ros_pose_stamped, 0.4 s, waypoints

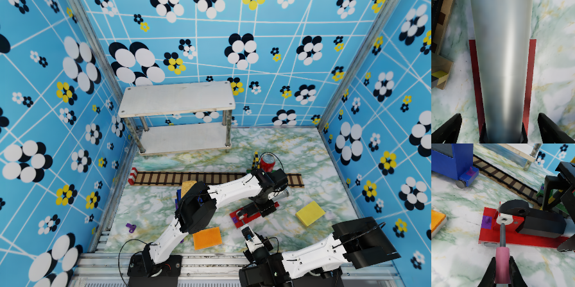R 105 -63 70, 86 26 -44, 41 -86 29, 15. L 223 -125 62, 7 -15 -99, -90 -44 0, 88. Camera -115 62 894, 64 1 -77, 0 -100 -1
right_pose: {position: {x: 0.1048, y: -0.0628, z: 0.0697}, orientation: {x: 0.808, y: 0.263, z: 0.528, w: 0.010}}
right_gripper: {position: 0.0155}
left_pose: {position: {x: 0.2227, y: -0.1252, z: 0.0625}, orientation: {x: 0.845, y: -0.528, z: 0.070, w: 0.045}}
left_gripper: {position: 0.0877}

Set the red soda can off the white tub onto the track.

right_gripper: {position: 0.0089}
left_pose: {position: {x: 0.2230, y: -0.1288, z: 0.0392}, orientation: {x: 0.849, y: -0.521, z: 0.072, w: 0.047}}
left_gripper: {position: 0.0882}
